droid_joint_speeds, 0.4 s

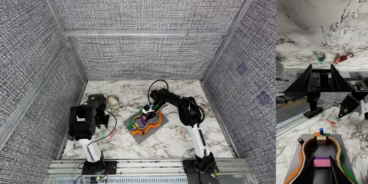R joints 29 137 106 -72 -58 -105, 297 24 74, -51 69 -51, 80 59 1, 32. L joints 3 106 69 -73 -1 2, 242 319 49, -35 0 -94, 0 -100 0, 45. Camera -127 75 880, 64 -1 -77, -1 -100 0

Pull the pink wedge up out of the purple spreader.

[0.00, -0.04, 0.07, -0.11, 0.00, 0.01, 1.00, 0.00, 0.00, 0.00, 0.00, 0.00, 0.00, 0.50]
